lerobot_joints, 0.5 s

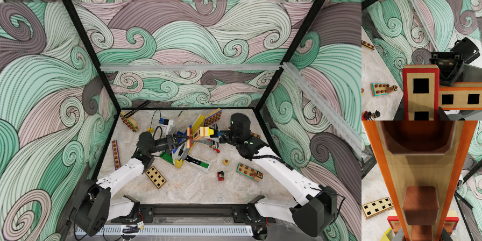R joints 28 72 63 -8 -54 -43, 249 -15 330, 11 98 -18, 89 -1 46, 31. L joints -26 72 37 42 51 -68, 261 33 301, 23 -97 8, -46 -4 89, 31. Camera -116 52 876, 65 1 -76, 0 -100 -1
{"right_j1.pos": 28.0, "right_j2.pos": 72.3, "right_j3.pos": 62.7, "right_j4.pos": -8.5, "right_j5.pos": -54.1, "right_j6.pos": -42.8, "right_grip.pos": 32, "left_j1.pos": -26.1, "left_j2.pos": 71.7, "left_j3.pos": 37.0, "left_j4.pos": 42.2, "left_j5.pos": 50.7, "left_j6.pos": -68.2, "left_grip.pos": 32}

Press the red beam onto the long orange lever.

{"right_j1.pos": 28.0, "right_j2.pos": 72.3, "right_j3.pos": 62.7, "right_j4.pos": -8.5, "right_j5.pos": -54.1, "right_j6.pos": -42.8, "right_grip.pos": 0, "left_j1.pos": -27.5, "left_j2.pos": 72.4, "left_j3.pos": 37.6, "left_j4.pos": 42.2, "left_j5.pos": 49.4, "left_j6.pos": -67.9, "left_grip.pos": 0}
